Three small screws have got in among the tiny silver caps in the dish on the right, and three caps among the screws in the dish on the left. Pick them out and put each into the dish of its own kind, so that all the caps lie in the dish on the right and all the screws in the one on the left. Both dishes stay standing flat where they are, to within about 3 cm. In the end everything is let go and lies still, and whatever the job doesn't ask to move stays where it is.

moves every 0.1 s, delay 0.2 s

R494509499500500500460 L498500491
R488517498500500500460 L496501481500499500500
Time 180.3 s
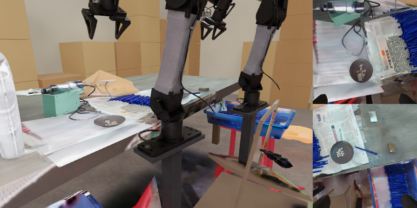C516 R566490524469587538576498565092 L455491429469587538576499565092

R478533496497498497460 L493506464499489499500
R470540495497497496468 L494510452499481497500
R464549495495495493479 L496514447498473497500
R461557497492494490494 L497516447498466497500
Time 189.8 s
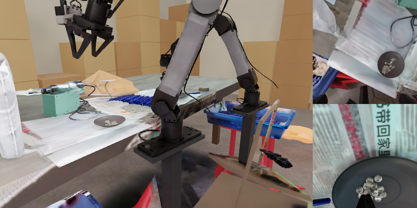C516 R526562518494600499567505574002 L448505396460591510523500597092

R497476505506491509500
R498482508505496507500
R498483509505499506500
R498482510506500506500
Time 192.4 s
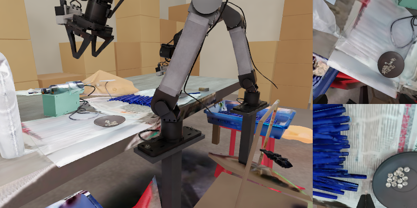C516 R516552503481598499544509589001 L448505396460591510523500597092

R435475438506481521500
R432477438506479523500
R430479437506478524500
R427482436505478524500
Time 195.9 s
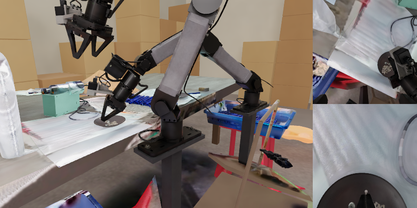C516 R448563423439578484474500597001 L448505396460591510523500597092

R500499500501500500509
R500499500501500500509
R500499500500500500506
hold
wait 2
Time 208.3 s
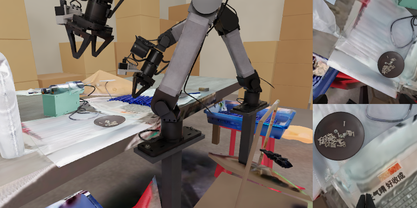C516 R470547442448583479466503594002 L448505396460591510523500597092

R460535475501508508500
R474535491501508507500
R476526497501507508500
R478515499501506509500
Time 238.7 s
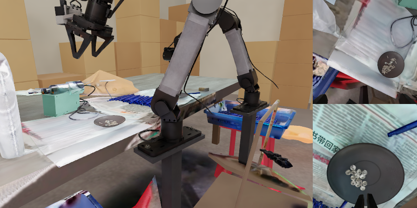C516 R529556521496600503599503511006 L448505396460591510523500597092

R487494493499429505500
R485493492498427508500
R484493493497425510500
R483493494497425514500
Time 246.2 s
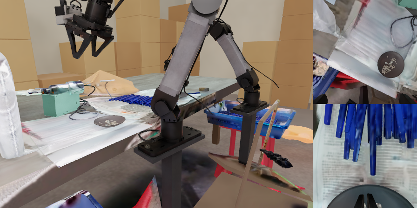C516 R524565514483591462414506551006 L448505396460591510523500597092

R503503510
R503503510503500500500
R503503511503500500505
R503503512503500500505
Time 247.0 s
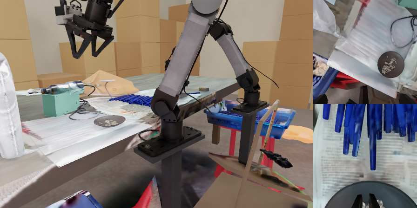C516 R525566515483591462415506552010 L448505396460591510523500597092

R503502513504500500500
R503502512503500500500
R503502512503500500500
R503502512503500500500
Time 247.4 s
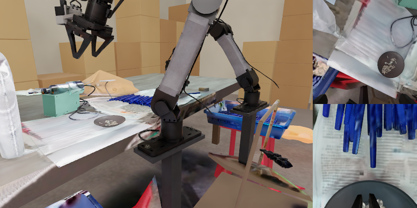C516 R526566516483591463415505552010 L448505396460591510523500597092

R502502512503501500500
R502502510503501500500
R500502508
R499502506
R499502505
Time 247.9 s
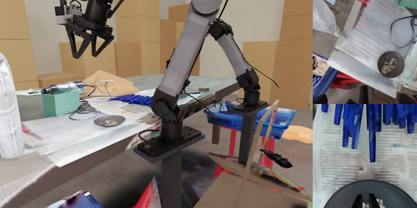C516 R526566517482591463415505552010 L448505396460591510523500597092

R499502504
R499501503
R499501503
R499501503
R499501502
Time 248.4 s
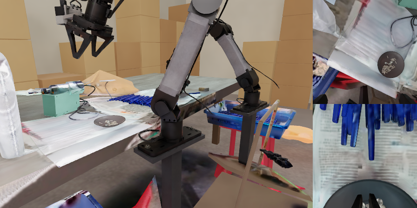C516 R526566518482592464415504552010 L448505396460591510523500597092

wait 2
R499501499
R498501497
R497501495500500499500
R497501493
R497501492499500498500
R497501491
R497501490498500497500
R496501489498500497500
R496501488498500497500
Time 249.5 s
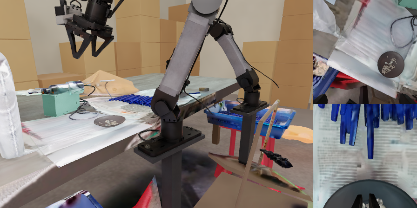C516 R526566518483592465415504553010 L448505396460591510523500597092

R495501486498500498500
R495501486497500498500
R495501485497500498500
R495501485497500498500
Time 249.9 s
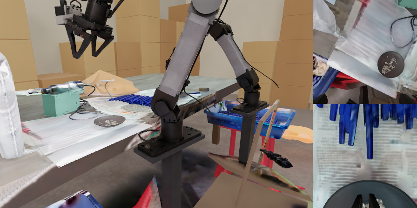C516 R526566518484593466415505553010 L448505396460591510523500597092

R495501485497500499500
R495498486497499500500
R494495486
R492488487499499503500
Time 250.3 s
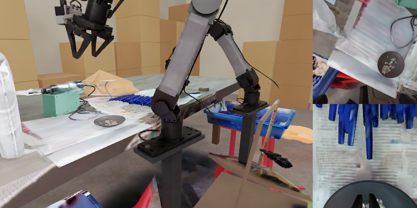C516 R526566518485593466416506553010 L448505396460591510523500597092

R490481489500499505500
R491474489507503500500
R492467489514507496500
R494462490518509493500
R499458488517511493500
R503465487510509495500
R505474486504507498500
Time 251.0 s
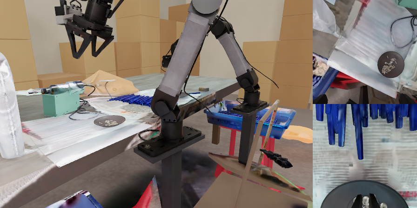C516 R524561520491598485418501558010 L448505396460591510523500597092

R505480484499504500500
R503481482497502501500
R502481480496501502500
R502481480496501502500
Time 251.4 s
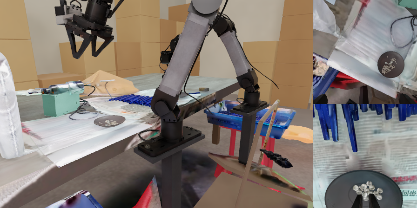C516 R524559521494600492422500562010 L448505396460591510523500597092

R502482480496500502500
R502485483495499502500
R502492487495500501500
R502499491496500500500
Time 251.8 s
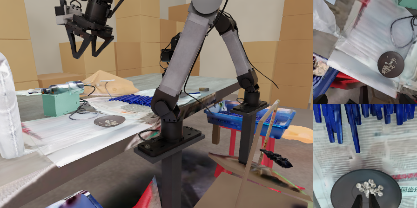C516 R524555518492599493422499563010 L448505396460591510523500597092

R502502495
R501501498
R499500500
hold
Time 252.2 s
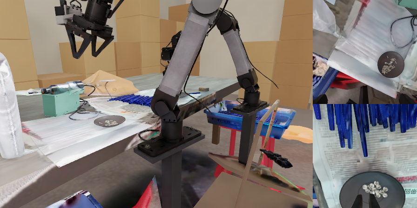C516 R525554516492599489422501563010 L448505396460591510523500597092

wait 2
R500502502499513498495
R502504503497526496495
R503505504495537494495
R503506504494543492500
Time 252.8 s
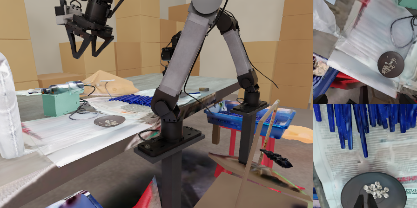C516 R525554516492599489428502569002 L448505396460591510523500597092

R503507504493547491500
R502509505493548491500
R501510507493549491500
R501511508493550491500
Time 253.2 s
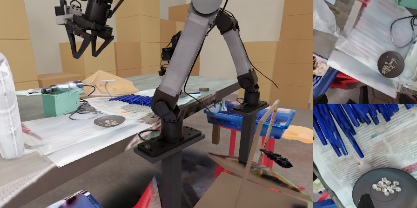C516 R526554515494599486461510591000 L448505396460591510523500597092

R500512509493551490500
R500511510493551491500
R500512510493551491500
R500512510493551491500
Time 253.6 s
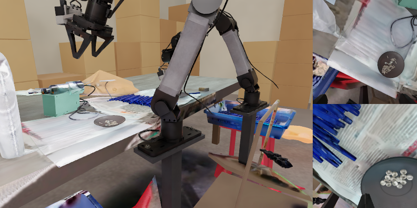C516 R527556515495598483506518598000 L448505396460591510523500597092

R500516509494545491500
R500519509494540492500
R500520509496527494500
R500520510498517496500
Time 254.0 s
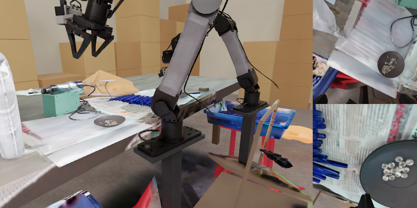C516 R527557515494598480548521585000 L448505396460591510523500597092

R499518510499510498500
R499517510500506499500
R499516510500504500500
R499516510500503500500
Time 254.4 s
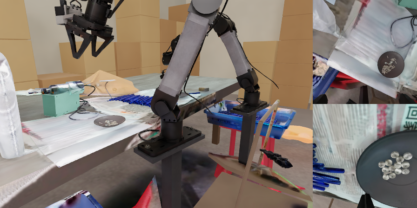C516 R527558515494597478559521578000 L448505396460591510523500597092

R499516510501503499500
R499516510
R500514509
R500508507
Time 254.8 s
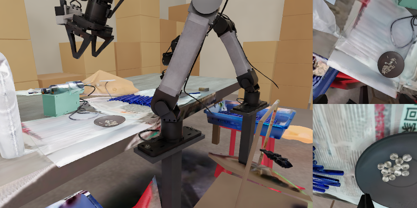C516 R527560515494597478560521577000 L448505396460591510523500597092

R500503504
R500501502
hold
hold
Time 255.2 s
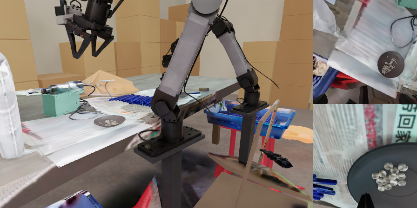C516 R527562517493597478561521576000 L448505396460591510523500597092

R502500500
hold
hold
hold
hold
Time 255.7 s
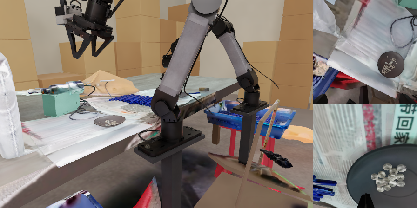C516 R527562517493597479561521576000 L448505396460591510523500597092

hold
R502502500
R504503501498500499500
R504505501
R504505501
R504505501498499499500
R503505501
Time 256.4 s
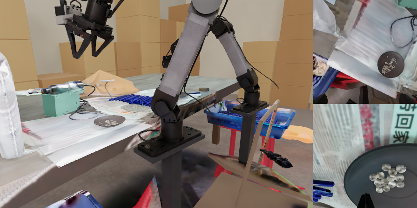C516 R528564517494597478562521576000 L448505396460591510523500597092

R503505501499499499500
R503504501
R502503501499499499500
R502503501
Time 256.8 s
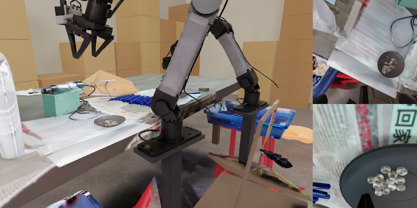C516 R528565517496597477562521576000 L448505396460591510523500597092

R502502501
R501501502
R501501502
R501501502
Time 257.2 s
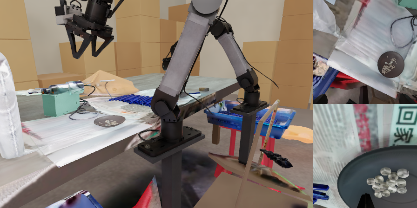C516 R528565517496597477562521575000 L448505396460591510523500597092

hold
hold
hold
hold
R500501502
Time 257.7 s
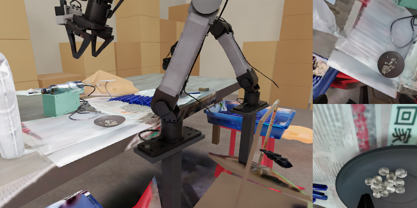C516 R529566517496597476562521576000 L448505396460591510523500597092

R500501503
R500501503501501500506
R500501503501501499506
R500501502503500498508
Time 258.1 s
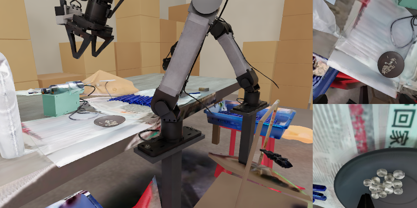C516 R529566518496597476562521576000 L448505396460591510523500597092

R500500501504500497507
R500500502506500496507
R501499503508500495505
R501499506509500495506
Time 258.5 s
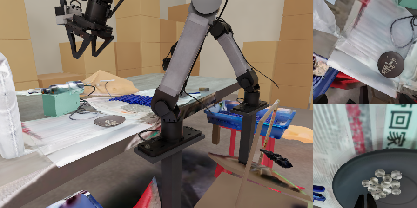C516 R529566518496597477562520576008 L448505396460591510523500597092

R502500508510501494500
R502500508511501495500
R502500509511501495500
R501500509511501495500
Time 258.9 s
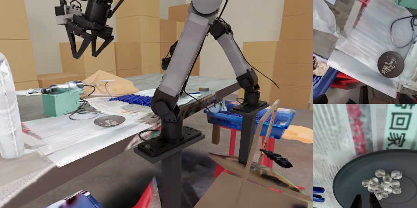C516 R529566518500598480562516577013 L448505396460591510523500597092

R501500509510501496500
R501500509509501497500
R500500508508501498500
R500500507508501498500
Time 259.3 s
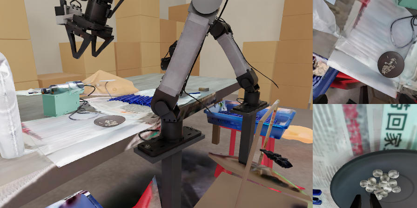C516 R529566519502599483562512578013 L448505396460591510523500597092

R500500507508501498500
R500500507507501498500
R500500507507501499500
R500500507507501499500
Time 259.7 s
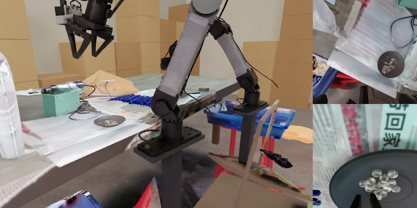C516 R529566519503599484562511578013 L448505396460591510523500597092

R500500507507501499500
R500500507507501499500
R499500506507501499500
R499500507507501499500
R500500506506501499500
R500500506506501499500
R499500506506501499500
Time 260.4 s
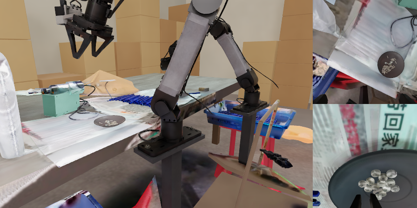C516 R529566519503599485562510578013 L448505396460591510523500597092

R499500506506501500500
R499500506505501500500
R499500506505501500500
R501499502503501499500
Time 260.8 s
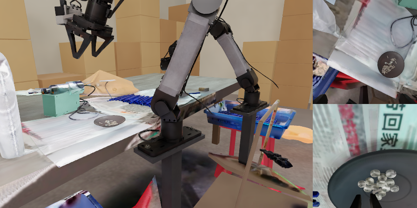C516 R529566519504599486562509578013 L448505396460591510523500597092

R503499499501501498500
R503500501502501497500
R503500502503500497500
R504500503504500497500
R504501504504500496500
R505501506505500496500
R504501506506500496500
R504501507505501496500
R504501507505501497500
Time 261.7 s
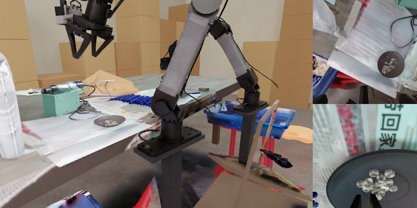C516 R529566519505599487562507578013 L448505396460591510523500597092

R503501507505501497500
R503501506505501497500
R502501506504501498500
R502501505504501498500
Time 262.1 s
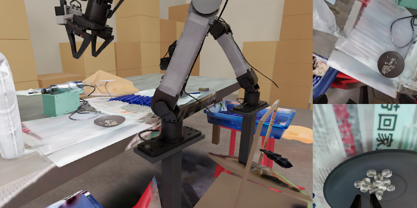C516 R530566520506599489561505579013 L448505396460591510523500597092

R501501505503501498500
R500501503
hold
hold
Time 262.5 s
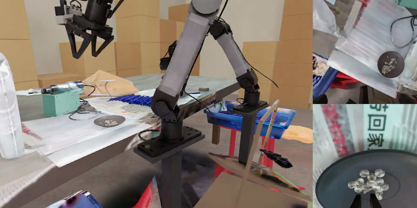C516 R531566521509599492562501579013 L448505396460591510523500597092

R498500500
R498500500
R498500500
R498500499
